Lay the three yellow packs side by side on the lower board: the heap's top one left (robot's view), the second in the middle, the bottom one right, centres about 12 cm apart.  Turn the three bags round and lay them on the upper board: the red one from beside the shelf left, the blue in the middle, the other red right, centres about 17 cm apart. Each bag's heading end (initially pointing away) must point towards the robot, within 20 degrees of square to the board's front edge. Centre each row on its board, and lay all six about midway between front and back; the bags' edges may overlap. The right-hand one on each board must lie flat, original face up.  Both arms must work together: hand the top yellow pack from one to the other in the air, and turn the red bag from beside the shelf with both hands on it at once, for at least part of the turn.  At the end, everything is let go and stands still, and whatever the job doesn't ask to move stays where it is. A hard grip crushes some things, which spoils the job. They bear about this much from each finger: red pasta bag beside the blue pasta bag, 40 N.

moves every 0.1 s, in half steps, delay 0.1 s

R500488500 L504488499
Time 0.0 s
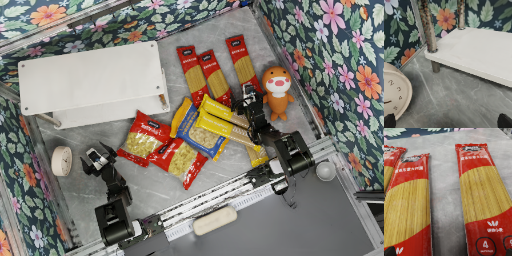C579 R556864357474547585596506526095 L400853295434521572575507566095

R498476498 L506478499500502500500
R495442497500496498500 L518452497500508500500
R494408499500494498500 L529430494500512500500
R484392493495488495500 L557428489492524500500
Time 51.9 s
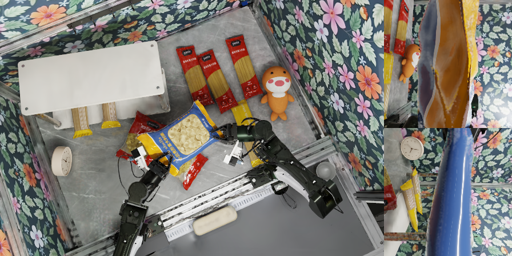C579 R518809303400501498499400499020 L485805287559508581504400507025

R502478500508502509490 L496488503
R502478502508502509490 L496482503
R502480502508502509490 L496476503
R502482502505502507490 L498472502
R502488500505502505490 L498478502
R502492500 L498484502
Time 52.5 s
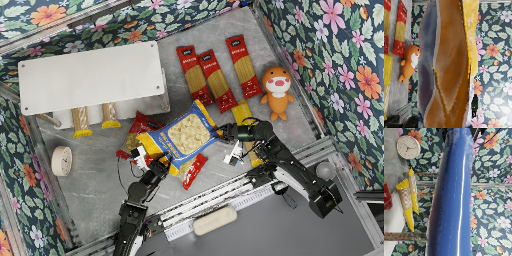C579 R518808303400499498501400498020 L485803287559508581506400505025

R502494500 L496486503
R500494502 L496488503
R500494502 L496488503
R500494502 L496488503
R501494504 L496488503
R501496504 L498488502
R501496504 L498488502
R500496502 L496488503
R500496502 L496488503
R500496502 L496490503
R503496504 L498490502
R503496504 L496488503
R501496504 L498490502
R500496502 L496490503
R500496502 L498490502
R500496502 L496490503
R500496502 L496490503
R500496502 L496490503
R501496504 L498490502
R501496504 L498490502
R501496504 L496490503
L496490503
L496490503
R500522500490500492540 L498470500505498495490
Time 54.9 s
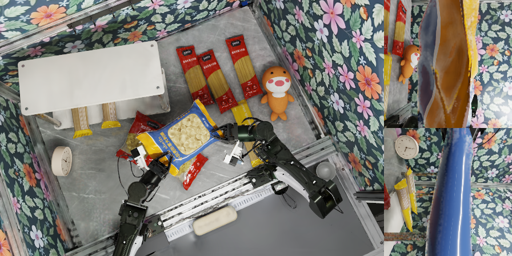C579 R518807302400498498502400498020 L485803287559507581506400505025

R498548498478496482540 L496448499515498493490
R498554498476496480540 L495418495527498493490
R494566501471496475516 L495380493545498489490
R504568499471498477508 L495380493545498489490
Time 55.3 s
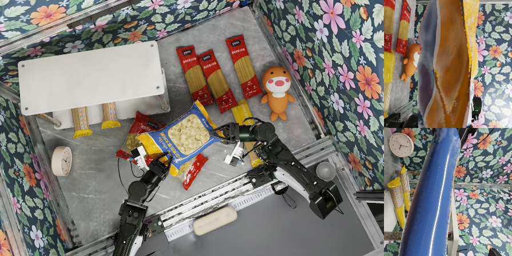C579 R518804302400495498505400494069 L485804287559510580505401509025

R513570502471500477500 L495382493543498490490
R537576503469508477500 L488374488545494489490
R556588506465512476500 L479368484545490489490
R565606502458518473500 L457338476550480486490
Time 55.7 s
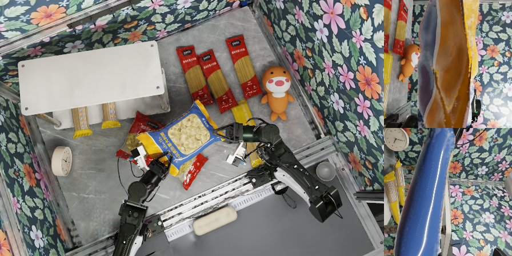C579 R523801303400492503507401490073 L485803287559508581505400506025

R563618498454518470500 L435318468552470486490
R539632490446518463500 L411290460558458483490
R518646488439518459500 L395278453559452480490
R491656485436520453500 L387292463553446480490
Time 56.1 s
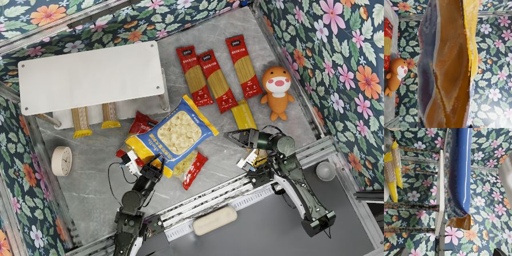C579 R534800300402490516507401486073 L477789284548495588501400494025

R479656486439524449500 L385314475545444481490
R474656491444530443495 L385354508533440481490
R480648502454540440495 L386380530525438483490
R487642505461548436495 L385406559519436482490
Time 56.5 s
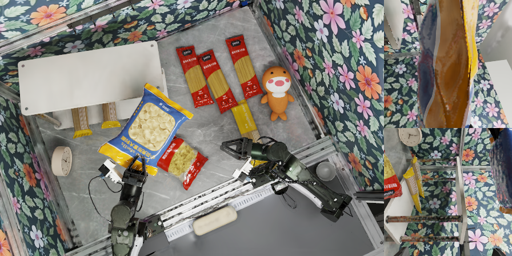C579 R529809291401503517498400503071 L461770284522482596499402482025

R487642509467552433500 L381418572517434482490
R485650505472558428495 L379410570519432484490
R486652503477562425500 L380394566526430485490
R488646492484564426495 L381372558534430487490
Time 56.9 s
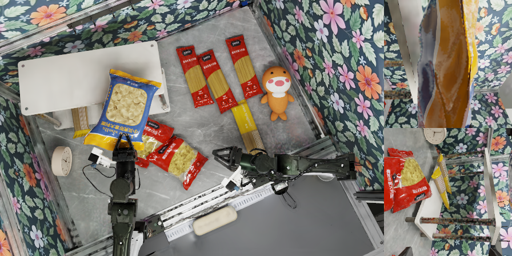C579 R523819284407525526480404520065 L446777302490497599500400497025

R494636489486564427500 L380364556537430489490
R499628484489562431494 L390374562537438491490
R506624478489558433500 L401386568535444491490
R514624477491554432494 L423400576535460491490
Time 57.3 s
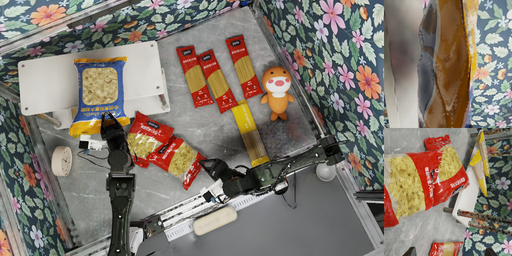C579 R513832275426553541461416538059 L431775318460501592499400501025

R524624475493550432500 L442410582533472494490
R533630479501544443500 L459422571532482496490
R546640485511536453500 L471428559528490497490
R558648497523526469500 L478438533526492497490
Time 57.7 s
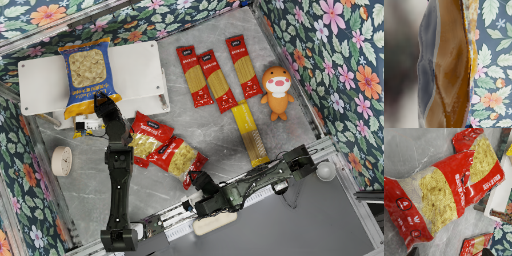C579 R504845265445569548457428555054 L423778336449505586497400504025

R560644507534518485500 L483446518522494498490
R558624517538512495500 L487458505518496499490
R556608526538510497500 L488470500512496500490
R549570533531508492500 L488480500510496498490
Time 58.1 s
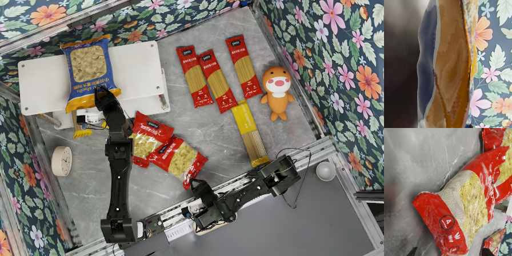C579 R505863260447565555463424553054 L422783341448509585496400508025

R548546538528506486500 L488494502506496499490
R551534541526504479500 L491498504506496499490
R559536544527502472500 L491502504502496500490
R564540545528502466500 L491500504
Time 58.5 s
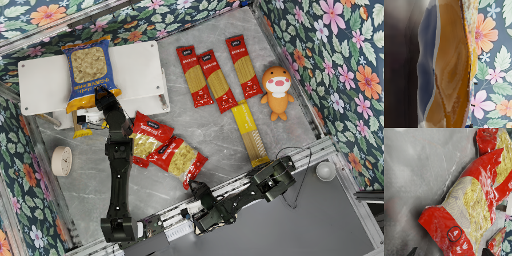C579 R503865259443559557473421554054 L422785341448511585494401509025

R566544544528500464500 L491498504
R568544544530500464500 L491496504
R568544544529500462500 L491496504
R568544546529500462500 L491496504
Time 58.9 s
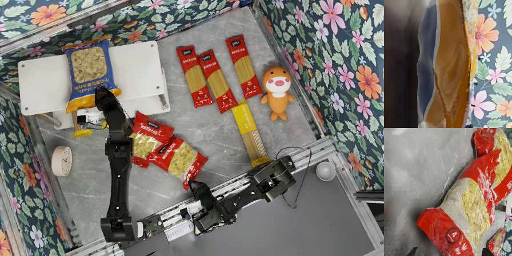C579 R503865258442558557474420555054 L422786341448511585494401509025

R568544546529500462500 L491496504
R568544546529500462500 L491496504
R568544546529500462500 L491496504
R568544546529500462500 L490496502
R563540543528500464500 L492498502
R553530535525500469500 L492498502
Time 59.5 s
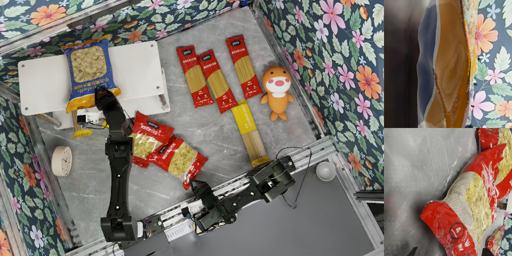C579 R505867260445558559471420552054 L421785341448510585494401508025

R542516527517500474500 L494498501
R535508522514500479500 L494498501
R533508522514500479500 L494498499
R532508520515500481500 L494498499
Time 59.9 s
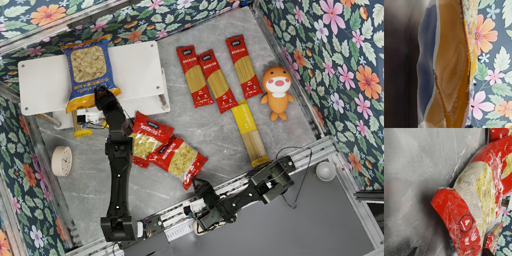C579 R507869262447559561468419549054 L421785341448510585494401508025

R532508520515500481500 L494498499
R532508520515500481500 L494498499
R532508520514500479500 L494498501
R532508520514500479500 L494498499
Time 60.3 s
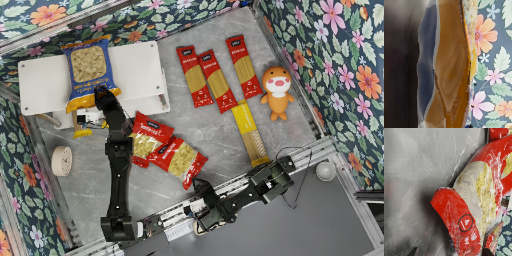C579 R507869262447559561468419549054 L421785341448510585494401508025

R528508519513498481500 L494498499
R526506517511498484500 L496500499
R525506515511498484500 L496500499
R523506516511498484500 L496500499
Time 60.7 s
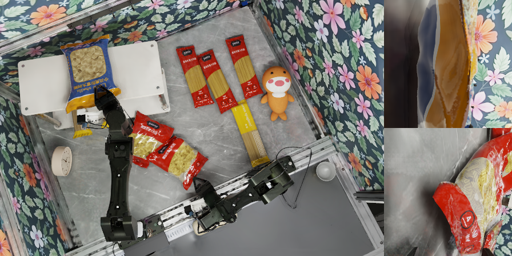C579 R508869262448559562467419549054 L421785341447510584494401508025

R523504516511498484500 L496500499
R523504516511498484500 L496500499
R520506521513498485500 L496498499496500499514
R515506526518498486500 L496496501491500496505
R506510540522498488500 L496496501484500493515
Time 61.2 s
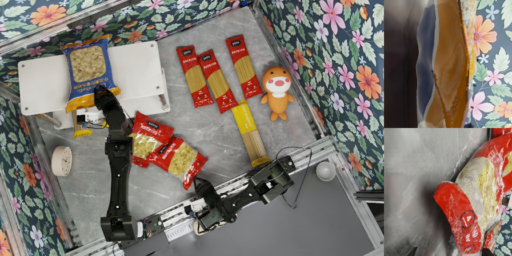C579 R508869262448558562467419548054 L421785341447510584494400508030

R496514552526498489500 L502502500477500488508
R489518559529498490500 L507500495484502489519
R483518560527498493500 L509506492488502490513
R484514546521496494500 L510506490495502493519
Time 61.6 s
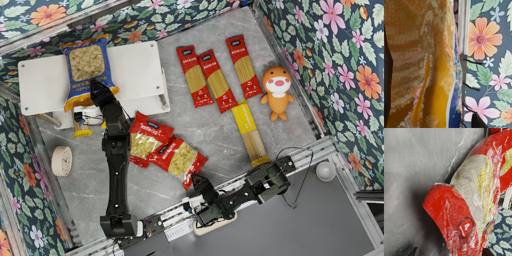C579 R506872267447553566467415542054 L419783343446516583492401514050

R486508535517496493500 L510512490493504493513
R492504522513496491500 L515518485493504493507
R501504516510498490500 L522524477491504494500
R509506517510498486494 L532522457489504494500
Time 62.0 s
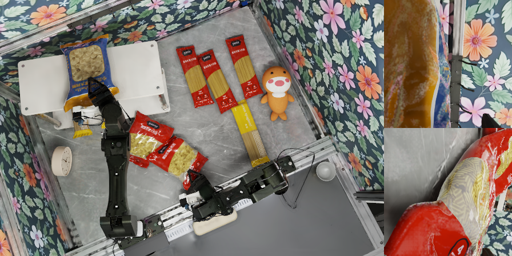C579 R502872271445549567469413538054 L419781343446515583492401513066

R514508518510500486494 L545522438489504494500
R516510517509500484487 L555520416489504494500
R518510517509500484487 L568514408491506494500
R518510519509500484487 L569510403491510496500
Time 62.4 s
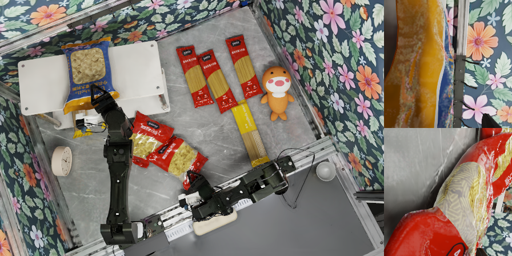C579 R502872270444548567470412537041 L422783335445517582491402515066

R518510519509502484487 L563508404493514495500
R518510517509502484487 L558516407491526496500
R518510517510502486487 L556530412489538496500
R518510517507502484487 L560544419485554497506
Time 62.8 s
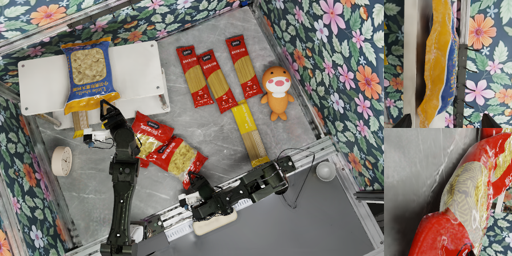C579 R502872271444548567469412537025 L430782322451519585492402517066

R518510517507502484487 L567552426482568499506
R516500517508502486489 L572556429480576500506
R516492517510502486490 L578560430478580500500
R514468518510502490494 L586564430478586500500
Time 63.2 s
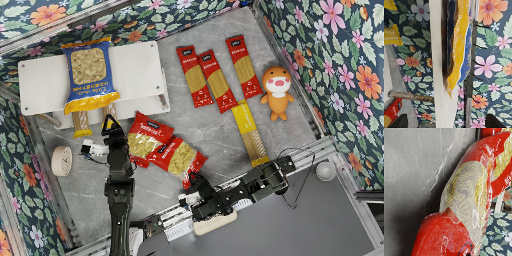C579 R502872271444548568470412537019 L435787310473523593498403523073

R514442518513502491494 L592566427478588500500
R510408519516502497494 L593566423478590500505
R503380518517500505504 L599566420477590498505
R496358519521496512500 L600564416477592498506
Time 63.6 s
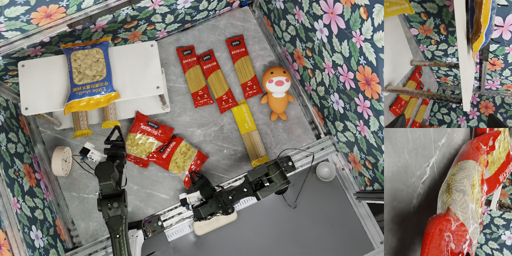C579 R503867271444548568468412536019 L440793301503531595509405531077

R492342522524494518500 L601564409477592496500
R493338528527490521500 L606560404479592496500
R496342531527488523500 L613550401480592494500
R504362542525480524500 L622536405486590490500
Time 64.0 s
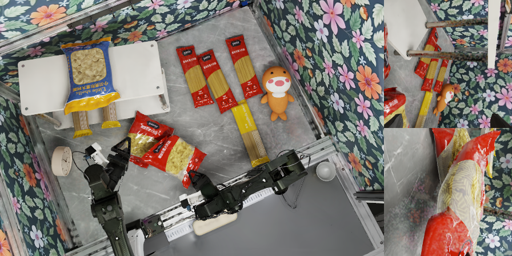C579 R501849271435541564473409530018 L448802292535541584524409534082

R508380551523476524500 L625518407490584490500
R511398555519466523500 L614502417494570489500
R503404546510456522500 L604494425496560489500
R499408535507448525500 L575492443495542487500
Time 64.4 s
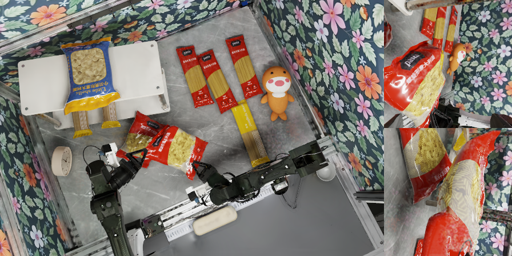C579 R505837281426530560477405520018 L461806284560546566536411528082

R494408523505442526500 L551492456495526487500
R494416513505440526500 L536490465493516487500
R493422503506438523500 L532488467495514487500
R495428497506438523500 L530488468495514487500
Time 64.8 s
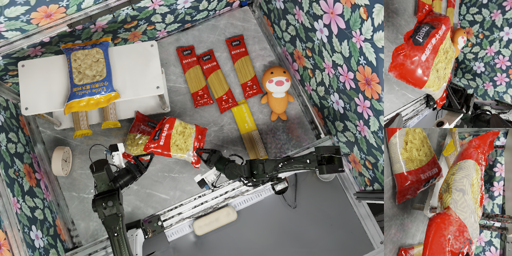C579 R508832292416527546478404516018 L465807281565546560539411525082

R498432492508438521500 L531488470495512487500
R502434489510438520500 L529488470493512487500
R504432487512438520500 L529488470493512485500
R507430484512438522500 L529488470493512485500
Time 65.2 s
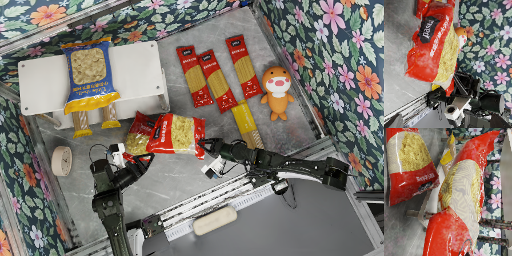C579 R510830299409527531477404515018 L465807281566546560540412525082

R509424484515436524500 L529488470495512485500
R509418484517434525500 L529488472495512487500
R508412486519430527500 L529488472495512487500
R508398488522430530500 L527488472493510487500
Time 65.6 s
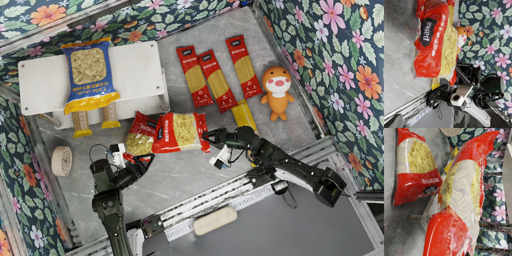C579 R514832305405528515474405515018 L465807281566546559539411524082

R508386488527428534500 L527488472493510487500
R509386482531434535500 L527488472493510487500
R510398476531438533500 L527488472493510487500
R508416466528450527500 L527488472493510487500
